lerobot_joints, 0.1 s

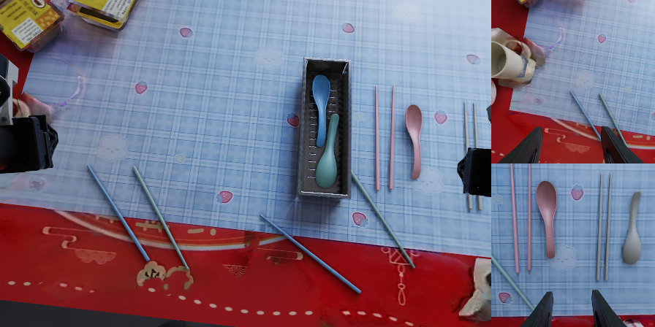R joints -20 98 81 -52 -7 -21, 378 -347 135, 37 -1 -93, 3 -100 2, 40. L joints 19 82 84 -65 4 7, 320 325 229, 45 8 -89, 18 -98 1, 58. Camera 153 -3 754, 30 4 -95, 11 -99 -1
{"right_j1.pos": -20.1, "right_j2.pos": 98.1, "right_j3.pos": 80.9, "right_j4.pos": -51.9, "right_j5.pos": -6.7, "right_j6.pos": -20.6, "right_grip.pos": 44, "left_j1.pos": 18.6, "left_j2.pos": 81.5, "left_j3.pos": 83.9, "left_j4.pos": -65.4, "left_j5.pos": 3.9, "left_j6.pos": 7.3, "left_grip.pos": 63}

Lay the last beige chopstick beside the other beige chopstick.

{"right_j1.pos": -15.5, "right_j2.pos": 75.6, "right_j3.pos": 66.5, "right_j4.pos": -47.5, "right_j5.pos": -9.1, "right_j6.pos": -13.1, "right_grip.pos": 62, "left_j1.pos": 18.6, "left_j2.pos": 81.5, "left_j3.pos": 83.9, "left_j4.pos": -65.4, "left_j5.pos": 3.9, "left_j6.pos": 7.3, "left_grip.pos": 64}
